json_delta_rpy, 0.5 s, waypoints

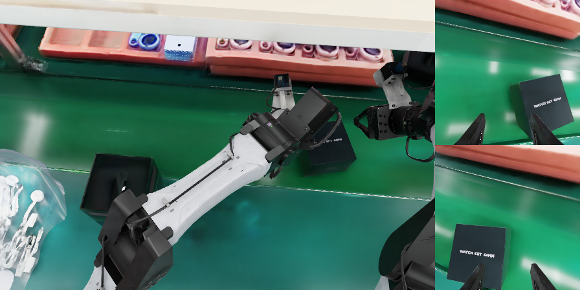R 501 -343 135, 49 31 -82, 33 -93 -16, 52. L 464 -164 137, 62 -18 -76, 3 -97 26, 51. Camera 85 -41 769, 45 4 -89, 9 -100 0

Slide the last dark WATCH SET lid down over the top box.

{"right": {"position": {"x": 12.6, "y": -18.0, "z": -36.1}, "rotation": {"roll": 4.5, "pitch": -0.3, "yaw": 3.2}}, "left": {"position": {"x": 3.9, "y": -8.2, "z": -38.5}, "rotation": {"roll": 2.0, "pitch": 1.1, "yaw": 1.6}}}
